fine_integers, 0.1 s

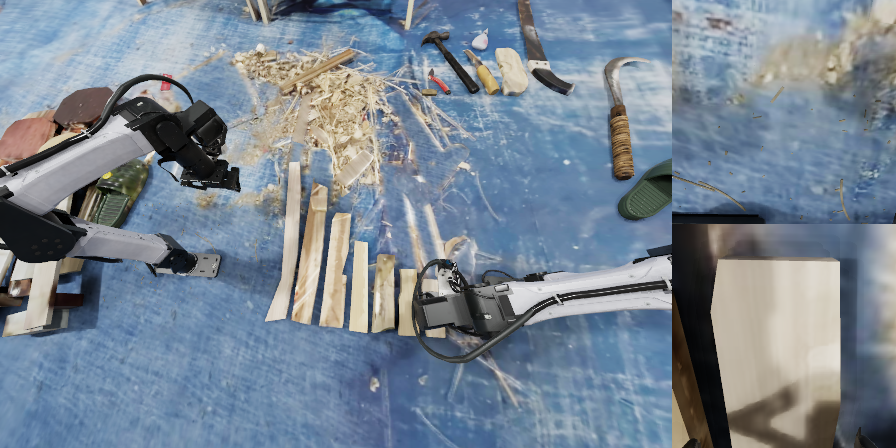R -65 -245 40, -1 -1 -100, -1 -100 1, 68. L 197 361 151, -1 2 -100, 1 -100 -2, 90. Camera -80 -6 716, 32 7 -94, 9 -100 -4
-6463,-24523,3989,31279,-94,-171,6752,19729,36094,15092,-31244,-92,108,9029

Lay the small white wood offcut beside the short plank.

-5696,-23807,10158,31735,-50,-345,9162,19729,36094,15090,-31239,-91,116,9168
